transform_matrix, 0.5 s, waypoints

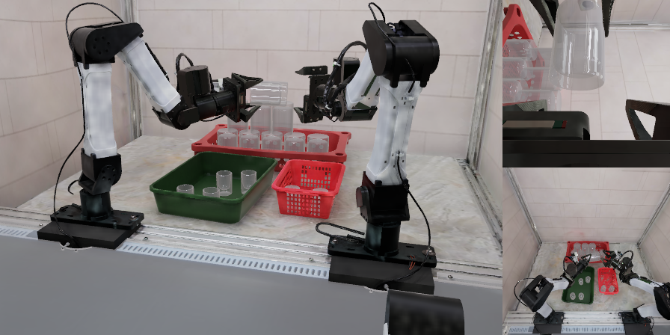R 373 -82 263, 69 72 0, 1 -1 100, 92. L 358 25 256, 75 -65 12, 23 8 -97, 66. Camera -870 -264 489, 92 23 -33, 24 -97 0
right matrix: -0.723 0.008 0.691 0.373 0.691 -0.007 0.723 -0.082 0.010 1.000 -0.001 0.263; gripper: 0.092
left matrix: -0.624 0.227 0.748 0.358 -0.754 0.077 -0.652 0.025 -0.205 -0.971 0.123 0.256; gripper: 0.066

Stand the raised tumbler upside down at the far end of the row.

right matrix: -0.699 -0.002 0.715 0.374 0.715 -0.008 0.699 -0.088 0.004 1.000 0.007 0.270
left matrix: -0.618 0.256 0.744 0.355 -0.762 0.039 -0.646 0.024 -0.195 -0.966 0.171 0.270; gripper: 0.055
